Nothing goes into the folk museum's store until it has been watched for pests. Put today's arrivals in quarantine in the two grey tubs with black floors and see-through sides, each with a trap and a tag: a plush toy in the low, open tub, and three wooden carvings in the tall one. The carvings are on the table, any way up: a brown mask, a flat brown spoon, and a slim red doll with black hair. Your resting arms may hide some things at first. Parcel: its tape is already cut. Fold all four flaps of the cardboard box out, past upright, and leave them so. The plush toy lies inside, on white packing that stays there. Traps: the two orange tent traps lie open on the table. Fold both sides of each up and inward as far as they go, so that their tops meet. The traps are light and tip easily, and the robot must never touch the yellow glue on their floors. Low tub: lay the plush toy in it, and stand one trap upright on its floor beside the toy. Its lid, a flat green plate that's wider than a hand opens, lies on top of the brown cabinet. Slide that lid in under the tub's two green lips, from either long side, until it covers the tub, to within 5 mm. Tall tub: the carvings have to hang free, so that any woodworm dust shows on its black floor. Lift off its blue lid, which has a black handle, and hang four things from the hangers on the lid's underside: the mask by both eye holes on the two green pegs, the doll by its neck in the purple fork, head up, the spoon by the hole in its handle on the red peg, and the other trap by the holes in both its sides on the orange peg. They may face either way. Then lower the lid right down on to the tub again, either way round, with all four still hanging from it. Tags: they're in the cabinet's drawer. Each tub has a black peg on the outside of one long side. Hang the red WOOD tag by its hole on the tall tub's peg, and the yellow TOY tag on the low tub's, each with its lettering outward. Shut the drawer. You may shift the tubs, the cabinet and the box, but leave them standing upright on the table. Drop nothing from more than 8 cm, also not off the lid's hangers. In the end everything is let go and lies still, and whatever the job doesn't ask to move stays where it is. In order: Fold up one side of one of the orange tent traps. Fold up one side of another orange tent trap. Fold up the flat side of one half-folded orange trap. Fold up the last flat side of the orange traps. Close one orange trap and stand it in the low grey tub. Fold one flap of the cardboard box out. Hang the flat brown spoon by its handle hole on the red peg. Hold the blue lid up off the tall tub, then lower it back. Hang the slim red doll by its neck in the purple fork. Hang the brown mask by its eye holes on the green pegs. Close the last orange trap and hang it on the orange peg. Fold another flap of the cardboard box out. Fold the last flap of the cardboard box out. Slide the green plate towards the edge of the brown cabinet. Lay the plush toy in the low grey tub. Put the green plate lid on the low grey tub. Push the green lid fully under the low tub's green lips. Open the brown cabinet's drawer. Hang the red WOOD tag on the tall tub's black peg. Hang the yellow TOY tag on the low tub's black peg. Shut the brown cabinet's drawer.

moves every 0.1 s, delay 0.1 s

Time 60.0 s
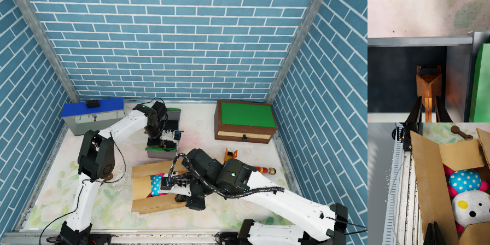C549 R499666307442582495496503600000 L480704384524597500494501400017

R503511500503503499500
R502510501503503499500
R502509504503503499500
R501507506503503498500
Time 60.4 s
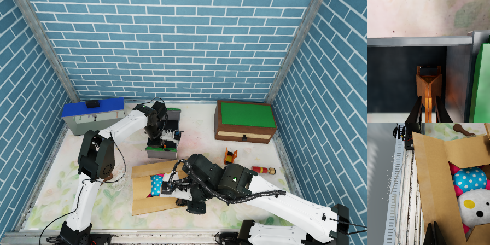C549 R500668305442581495496503600000 L480704384524597500494501400017

R501506507503503498500
R501505507503503498500
R501505506503502498500
R501505506503502498500
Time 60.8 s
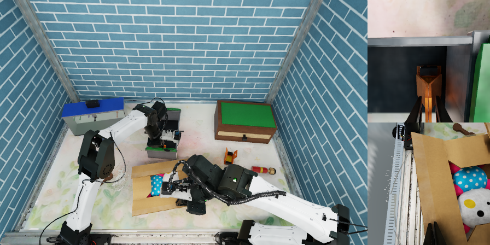C549 R500668306442581496497503600000 L480704384524597500494501400017

R501505505502502498500
R501505504
R501503502
R500502501
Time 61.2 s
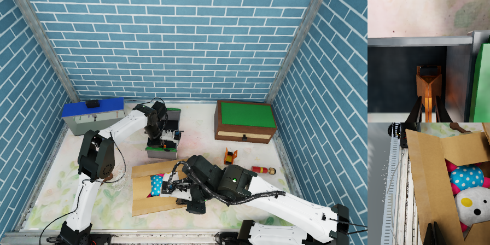C549 R500669307443582499499501600000 L480704384524597500494501400017

hold
hold
hold
hold
